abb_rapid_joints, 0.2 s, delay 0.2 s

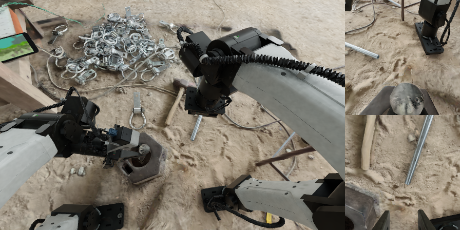R joints 24 85 79 -79 5 38, 253 -134 185, 12 -4 -99, -25 -97 1, 31. L joints -10 73 45 -62 64 88, 158 49 166, -16 -88 -44, -99 16 4, 19. Camera 57 0 570, 45 -12 -89, -14 -99 6
T_ROB_R: MoveAbsJ [23.8,85.3,79.5,-78.9,4.8,38.1], vmax, fine, tool0;
T_ROB_R: g_MoveTo 31.5;
T_ROB_L: MoveAbsJ [-9.9,72.7,44.6,-61.7,63.8,87.7], vmax, fine, tool0;
T_ROB_L: g_MoveTo 18.8;

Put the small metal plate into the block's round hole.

T_ROB_R: g_MoveTo 31.8;
T_ROB_L: MoveAbsJ [-10.5,76.7,36.4,-46.1,65.2,85.5], vmax, fine, tool0;
T_ROB_L: g_MoveTo 4.0;
